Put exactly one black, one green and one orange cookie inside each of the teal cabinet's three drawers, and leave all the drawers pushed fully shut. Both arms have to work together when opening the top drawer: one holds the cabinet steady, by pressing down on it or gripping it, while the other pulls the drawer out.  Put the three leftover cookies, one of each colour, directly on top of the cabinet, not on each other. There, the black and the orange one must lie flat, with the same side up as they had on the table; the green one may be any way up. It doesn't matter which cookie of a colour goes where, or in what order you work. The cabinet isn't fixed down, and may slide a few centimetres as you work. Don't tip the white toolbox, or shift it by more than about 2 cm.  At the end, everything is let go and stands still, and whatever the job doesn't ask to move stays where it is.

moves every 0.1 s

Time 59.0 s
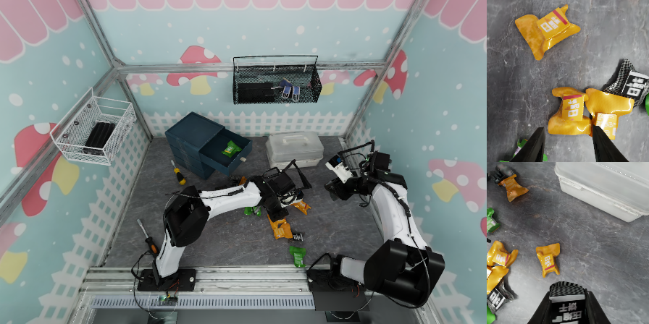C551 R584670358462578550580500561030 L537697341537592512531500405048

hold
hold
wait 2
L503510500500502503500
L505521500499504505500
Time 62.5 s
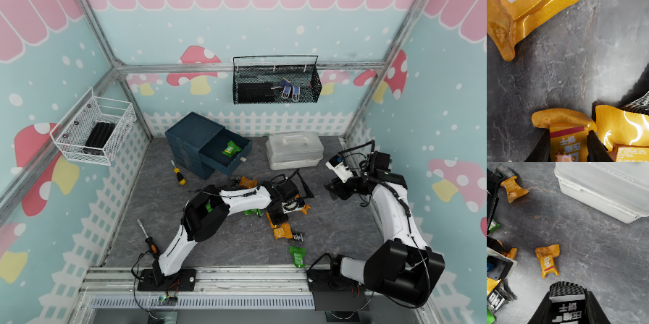C551 R584670359462577550580500561030 L540711342528596507525499403031

L496451500
L496459500502500497490
L497471500502499497490
L497479500
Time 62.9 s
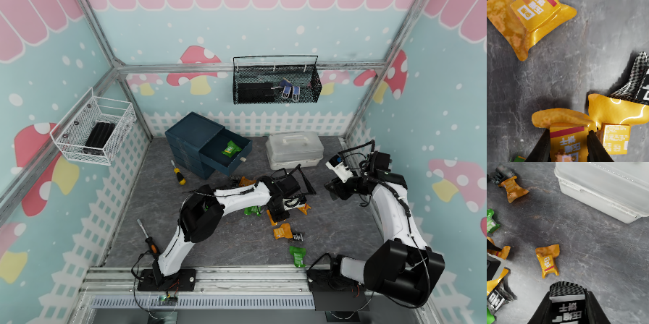C551 R584670359462577550580500561030 L539705342528596507525500403031

L498481501
L499480502501499497490
L500481502502499497490
L500485502
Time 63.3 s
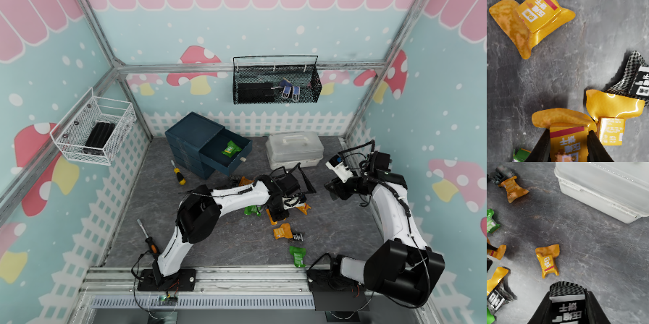C551 R584670359462577550580500561030 L539701341529595507525500403031

L501492502
L500498502
L500502502
L501502501
L501502501
L501502501
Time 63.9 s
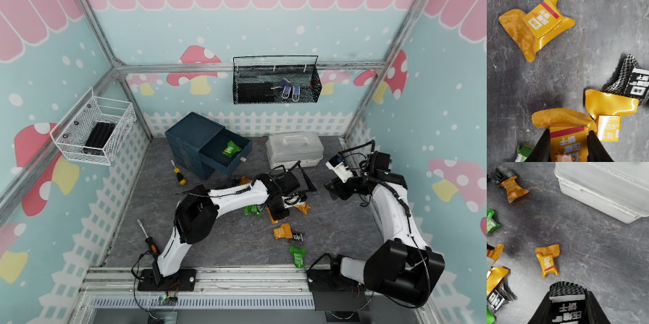C551 R584670359462577550580500561030 L539699342531595508525500403031

L500503500
L500503500
L500503500
L500503500
L500503500
L492492506500497499490
L484481513500495497490
L477470518501492496490
L472461522502491495490
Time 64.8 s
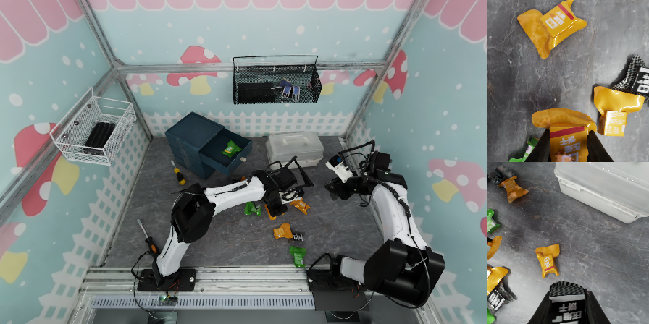C551 R584670359462577550580500561030 L536695346532594511529501404031

L470458520502491494490
L471462517501491495490
L478477508499494497490
L478479508499494497490
